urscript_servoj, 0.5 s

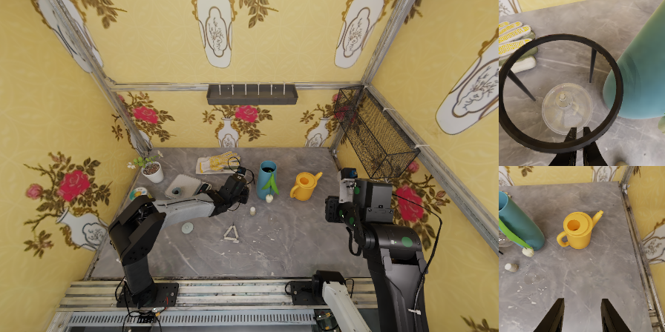R joints -5 46 69 -68 -1 0, 211 -324 293, 70 -6 -71, -8 -100 0, 34. L joints -46 111 70 -1 -16 -18, 392 -29 95, 69 -31 -65, -37 -93 5, 5. Camera -60 -59 800, 64 0 -77, -1 -100 -1
servoj([-0.0888, 0.8068, 1.2007, -1.1815, -0.0107, -0.0055]) # right
rq_move(157) # right
servoj([-0.8013, 1.9385, 1.2210, -0.0254, -0.2822, -0.3130]) # left
rq_move(240) # left

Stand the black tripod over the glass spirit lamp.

rq_move(158) # right
servoj([-0.8003, 1.9495, 1.1759, 0.0358, -0.2793, -0.3015]) # left
rq_move(255) # left
